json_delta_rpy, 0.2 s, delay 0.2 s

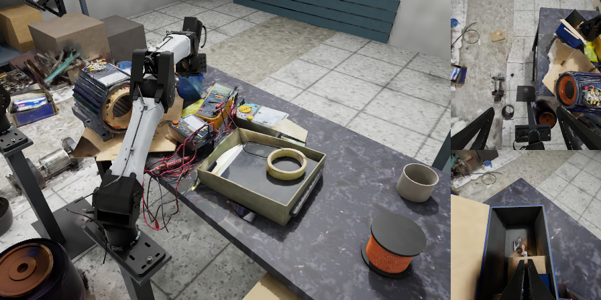R 579 51 64, 51 45 -73, 67 -74 1, 6. L 279 342 293, 45 -2 -89, -1 -100 2, 95. Camera -205 -760 635, 59 50 -64, 64 -76 0

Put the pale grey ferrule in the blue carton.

{"right": {"grip": 0.04}}
